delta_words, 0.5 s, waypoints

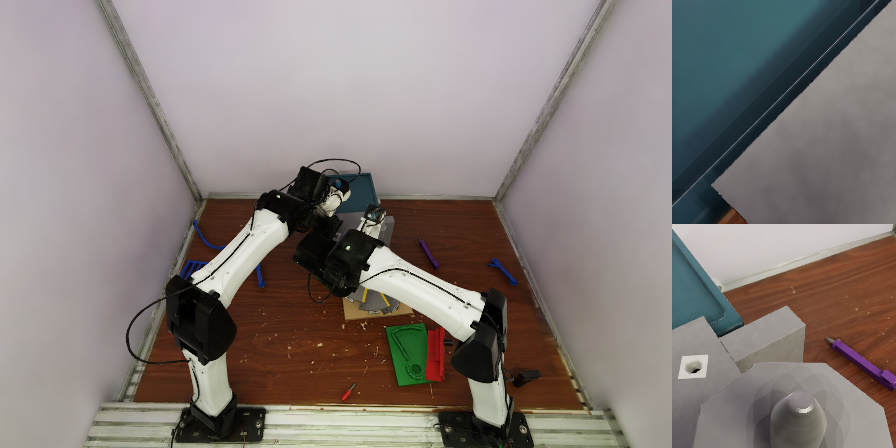R 89 588 442, 43 42 80, 88 1 -48, 34. L -11 640 529, 39 79 47, 76 0 -65, 0. Camera 874, 0 77 64, 100 0 0

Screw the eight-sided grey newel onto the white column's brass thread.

R left 4 up 1 away 2 ccw 1 open 19 L right 0 tipaway 0
